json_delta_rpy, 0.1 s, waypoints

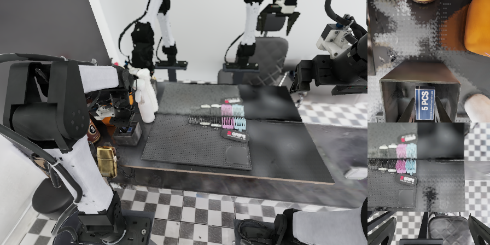R 275 -277 307, 47 -1 -88, -2 -100 0, 92. L 334 294 68, 3 22 -98, 100 2 4, 23. Camera -79 -4 559, 68 10 -73, 9 -99 -5

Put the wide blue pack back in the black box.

{"right": {"position": {"x": 0.1, "y": 0.1, "z": 0.2}, "rotation": {"roll": 0.0, "pitch": -0.1, "yaw": 0.0}}, "left": {"position": {"x": -3.0, "y": -1.4, "z": -13.6}, "rotation": {"roll": 0.3, "pitch": 1.6, "yaw": 0.0}, "grip": 0.14}}
